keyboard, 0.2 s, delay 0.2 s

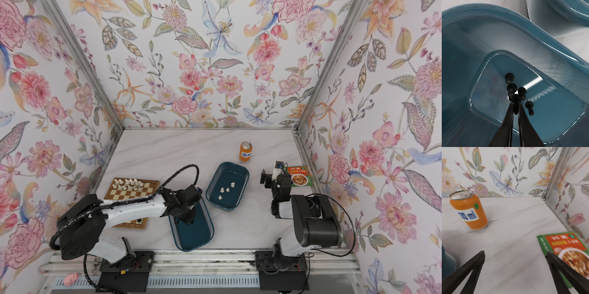R 267 793 490, 10 34 94, 100 -3 -9, 95. L -139 846 297, 12 97 19, 82 0 -57, 9. Camera 882, 1 77 63, 100 -1 0

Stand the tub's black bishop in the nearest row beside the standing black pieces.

L> d1 r16 w1 i2 l3 x3
